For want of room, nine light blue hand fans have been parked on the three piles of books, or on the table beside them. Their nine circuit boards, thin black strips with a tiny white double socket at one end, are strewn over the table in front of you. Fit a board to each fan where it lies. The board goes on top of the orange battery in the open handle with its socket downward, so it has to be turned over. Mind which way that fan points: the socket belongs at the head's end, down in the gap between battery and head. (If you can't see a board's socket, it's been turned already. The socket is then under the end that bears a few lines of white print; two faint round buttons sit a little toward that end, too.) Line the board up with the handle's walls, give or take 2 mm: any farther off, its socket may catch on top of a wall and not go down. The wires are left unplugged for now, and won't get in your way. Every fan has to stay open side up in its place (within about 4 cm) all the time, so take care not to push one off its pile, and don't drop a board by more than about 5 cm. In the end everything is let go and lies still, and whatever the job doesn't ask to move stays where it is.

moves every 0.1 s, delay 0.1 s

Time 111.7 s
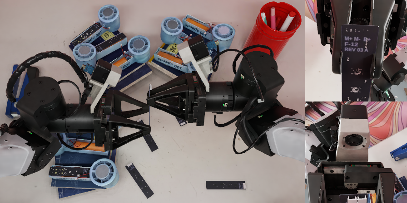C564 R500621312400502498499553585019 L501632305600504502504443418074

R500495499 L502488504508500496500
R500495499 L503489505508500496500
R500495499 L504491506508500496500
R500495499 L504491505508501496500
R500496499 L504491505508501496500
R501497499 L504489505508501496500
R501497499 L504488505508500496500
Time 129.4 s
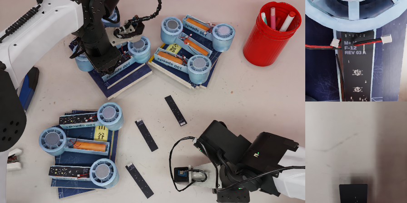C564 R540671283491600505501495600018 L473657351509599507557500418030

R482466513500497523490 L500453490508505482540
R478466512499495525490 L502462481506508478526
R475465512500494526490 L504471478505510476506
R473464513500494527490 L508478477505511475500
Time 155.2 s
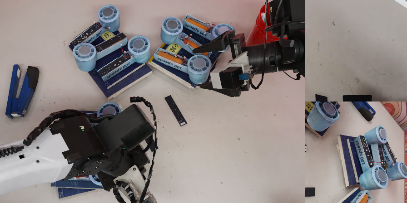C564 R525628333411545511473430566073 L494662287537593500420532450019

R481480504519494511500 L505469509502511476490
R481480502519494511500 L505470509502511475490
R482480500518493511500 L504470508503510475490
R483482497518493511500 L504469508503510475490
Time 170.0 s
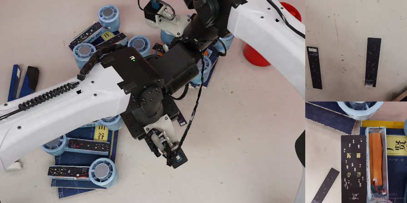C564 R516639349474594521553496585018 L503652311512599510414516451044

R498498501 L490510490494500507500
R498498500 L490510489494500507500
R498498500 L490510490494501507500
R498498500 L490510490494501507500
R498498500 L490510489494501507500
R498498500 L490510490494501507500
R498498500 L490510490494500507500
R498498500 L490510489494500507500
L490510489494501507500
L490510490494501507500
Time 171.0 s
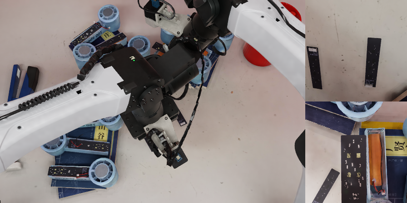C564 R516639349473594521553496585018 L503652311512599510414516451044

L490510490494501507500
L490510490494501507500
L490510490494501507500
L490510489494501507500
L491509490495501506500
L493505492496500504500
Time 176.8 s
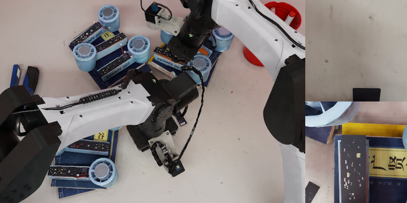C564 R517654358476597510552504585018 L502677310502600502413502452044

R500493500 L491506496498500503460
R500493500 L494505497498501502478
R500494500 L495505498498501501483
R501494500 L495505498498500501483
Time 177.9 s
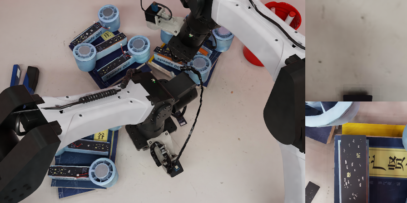C564 R517654358476597510552504585018 L502677310501600500412501452019

R500494500 L495505498
R500494500 L495505498
R500494500 L495505498
R500494500 L495505498
R501495500 L495505498
R501496500 L495505498
L495505498
L495505498
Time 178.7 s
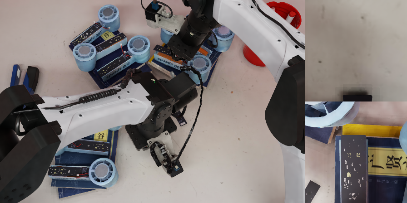C564 R517652358476596511551503586018 L502677310501600500412501452019

L495505498
L495505498
R502500499 L495505498
R502499498500499499490 L495505498
R502499498 L495505498
R502500498 L495505498
R503500498 L495505498
R502501498 L495505498
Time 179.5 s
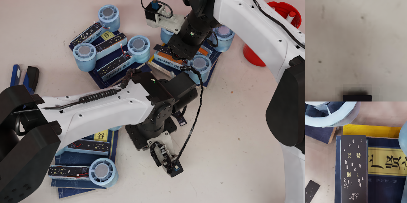C564 R517652358475596511551503586018 L502677310501600500412501452019

R502502498 L495505498
R502502498 L495505498
R502502498 L495505498
R502502498 L495505498
R502502498 L495505498
R502502498 L495505498
R502502498 L495505498
R502501499 L495505498
L495505498
L495505498
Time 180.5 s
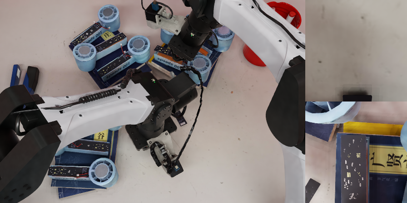C564 R518652358476597511551503586018 L502677310501600500412501452019

L495505498
R500499500500500500514 L495505498
R500498500500500500511 L495505498
R500498500500500500509 L495505498
R500498501 L495505498
R499498501 L495505498
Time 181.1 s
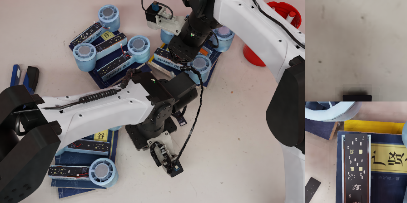C564 R518652357477597510551503586029 L502677310501600500412501452019

R499498501 L495505498
R499498502 L495505498
R499498502 L495505498
R499498502 L495505498
R499498502 L495505498
R499498502 L495505498
R499498502 L495505498
R499498502 L495505498
R499498502 L495505498
L495505498
L495505498
L495505498
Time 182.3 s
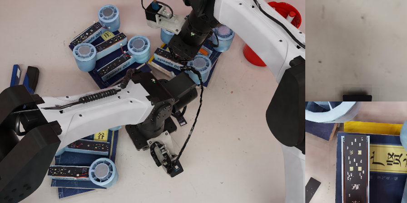C564 R518652358476597511551503586029 L502677310501600500412501452019

L495505498
R500493500502500501500 L497493500501500499490
R500485500504500502500 L500481502504500496490
R500472500506500503500 L500481502503477496490
R500463499509500504500 L501482502502454495490
R500462498507506508540 L503483503501435495490
R500465497505511512540 L503483503500425495490
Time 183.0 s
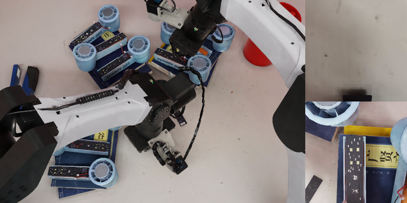C564 R518643358473595517551499586038 L501677309501600501425501434019

R500472493502515515526 L503483504500420494490
R498478490499517518505 L503483504500417494490
R496481487498518520500 L504483503500416494490
R493480485499518522500 L504483503500415494490
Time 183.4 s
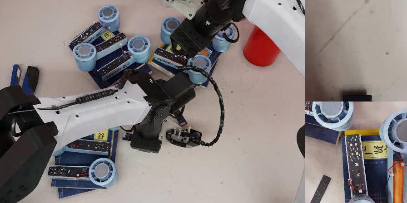C564 R520633355466591525562501579073 L500677309501600501489501401019

R493481483499517523500 L504483503500415494490
R492481482499517524500 L504483502500415494490
R491484482499516524500 L504474503499435488490
R490486481498516524500 L504465503499455481490
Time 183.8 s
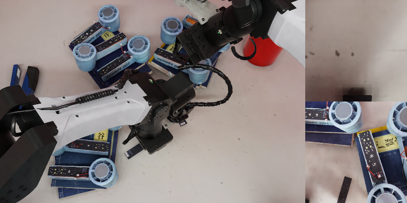C564 R521627346455584531573514567073 L500676308501600501563500422019

R490488480497515525500 L505456504499470474490
R489489479497514525500 L509451506501479470490
R489490478497513526500 L511452507501484469490
R488491478497513526500 L511455505500487469490
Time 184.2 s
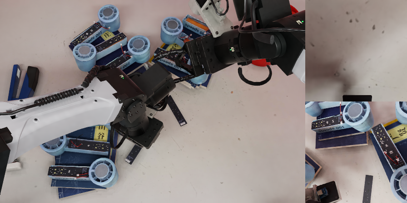C564 R522624337445575536578531554073 L497668308518598501583485447019

R489491479497513526500 L509457505499489469490
R488491479496512526500 L507457506499490469490
R487491478496511527500 L506455506498491469490
R487492478496510527500 L505454506498492468490
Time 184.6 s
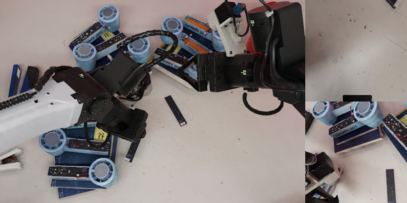C564 R522623328436564543577549541073 L495661308541591501584463460019

R487493477495509527500 L504454505498493468490
R487492477495509527500 L502454505498494468490
R487493477494508527500 L501453505498495467490
R488493477494508527500 L500452505498495467490
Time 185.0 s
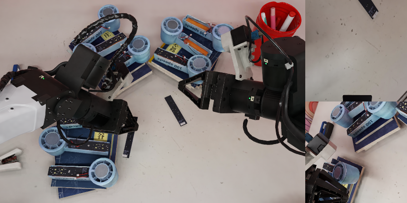C564 R522623319428552547568567530073 L491653309562578502575441472019

R488494478494507527500 L499452504497496467490
R488494478493507527500 L498451504497497467490
R488495479493507527500 L498450504497498467490
R488495480493508527500 L498449504497499468490
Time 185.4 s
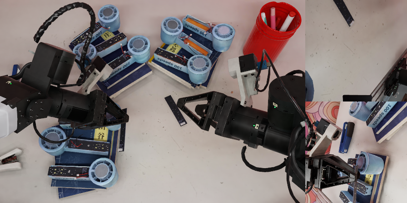C564 R519624309421538547552583520073 L487646311580560504559421485019

R486496482493508527500 L503447503498500468490
R485495484493508527500 L508445503498501468490
R481494490492508527500 L517447500498502468490
R478493495492508528500 L524448500498502468490
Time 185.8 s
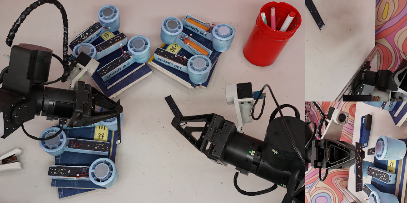C564 R515627299416525547533594511073 L486639313593538505538407497019

R476489505493508529500 L529450500498502468490
R476487512493507529500 L530450501499503469490
R484484514496506524500 L524455502502503475490
R487477512501504520500 L519459501505503481490
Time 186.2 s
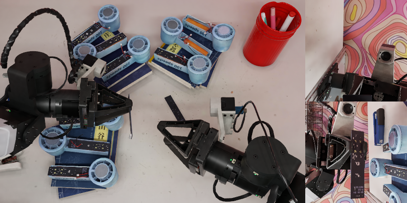C564 R507631299415515550517599498073 L492634314599515505515401508019

R490473508504503516500 L515462499508502486490
R489480507504502511500 L512467497509502490490
R489484506503501508500 L510474498508501493490
R490484506503501507500 L509480500507500495490
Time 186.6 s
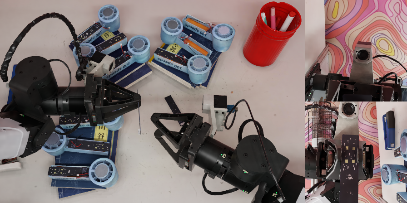C564 R503629302415508552508600497073 L496629314600505503505400508019

R490484506503501507500 L508482501507500496490
R490487505503500506500 L508483501507500496490
R490489505502500506500 L508482502508500496490
R492489504502500505500 L507481502508500496490
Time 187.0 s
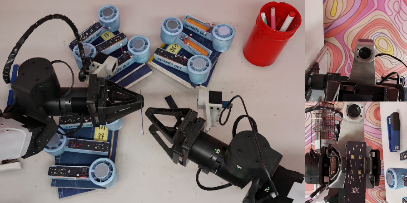C564 R501628304415507552506600497073 L498629313600505502504401509019

R494489502502500505500 L506480502508500496490
R496489500503500505500 L505479502508500496490
R497491500502500505500 L505479502508500496490
R497492500502500504500 L505479502508500496490
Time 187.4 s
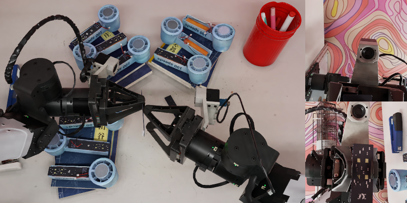C564 R500627305415505552505600498073 L498629313600505502505401509019

R497493500502500504500 L505479502508500495490
R497494500502500504500 L505479502508500495490
R497493500502500504500 L505479502508500496490
R497494500502500504500 L504480502508500496490
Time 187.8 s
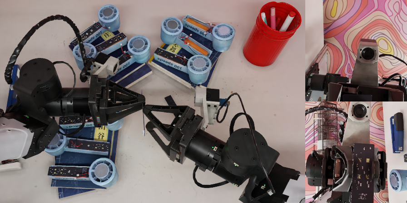C564 R500627305415505553504600498073 L498629313600505503504401509019

R497494499502500504500 L504480502508500496490
R497494499502500503500 L504480501508500496490
R498494499501500503500 L504480501508500496490
R498494500501500503500 L504480501508500496490
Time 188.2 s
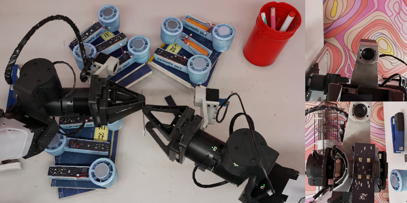C564 R500627305415505552504600498073 L498629313600505503504401509019

R498494500501500503500 L504480501508500496490
R498494500501500503500 L504480501508501496490
R498494500501500503500 L504481502508501496490
R498494500501500503500 L502483502507500496490
R498494500502500503500 L502487501505500497490
R498495500502500503500 L501489500504500498490
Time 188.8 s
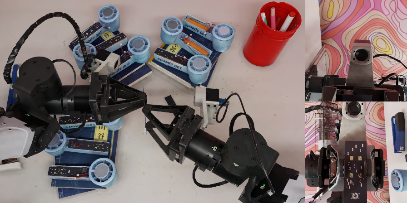C564 R499626305415504552503600498073 L499627314600503503503400505019

R499497500 L501490500504500498490
R499497500 L501490500504500498490
L501490500504500498490
L501490500503500498490
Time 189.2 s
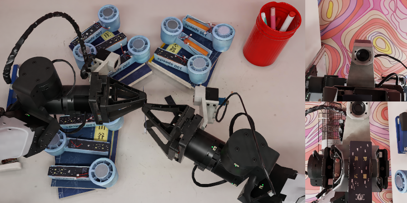C564 R499625305415502552502600499073 L499627313600502503502400505019

L501490500503500498490
L501491500503500498490
L501491500503500498490
L501491500503500499490
